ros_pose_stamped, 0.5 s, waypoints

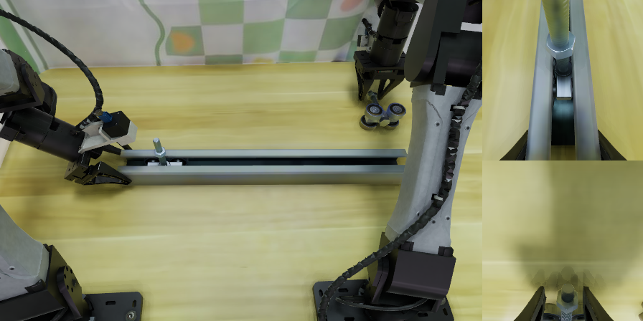R 418 -323 20, -17 -1 -99, 1 -100 1, 39. L 252 178 25, -3 -71 -71, -100 4 1, 55. Camera -87 -3 554, 54 -4 -84, -5 -100 2
right_pose: {position: {x: 0.4183, y: -0.3228, z: 0.0196}, orientation: {x: 0.996, y: 0.005, z: -0.085, w: 0.004}}
right_gripper: {position: 0.0386}
left_pose: {position: {x: 0.2522, y: 0.1783, z: 0.0251}, orientation: {x: 0.642, y: -0.665, z: 0.263, w: 0.277}}
left_gripper: {position: 0.0551}

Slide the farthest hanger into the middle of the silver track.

right_pose: {position: {x: 0.4155, y: -0.3241, z: 0.0150}, orientation: {x: 0.996, y: 0.001, z: -0.088, w: 0.000}}
right_gripper: {position: 0.0378}
left_pose: {position: {x: 0.2522, y: 0.1784, z: 0.0250}, orientation: {x: 0.641, y: -0.666, z: 0.264, w: 0.276}}
left_gripper: {position: 0.0134}
